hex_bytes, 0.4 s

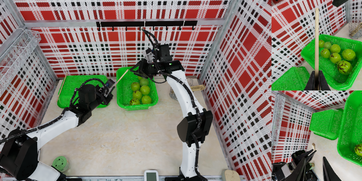R -14 553 588, -81 46 37, 56 80 22, 30. L -133 636 549, 50 24 83, 73 39 -56, 6. Camera 903, -1 77 64, 100 1 0

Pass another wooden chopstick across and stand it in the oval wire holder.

7FE7EA8DC800800800AE4800800800800800800FFF
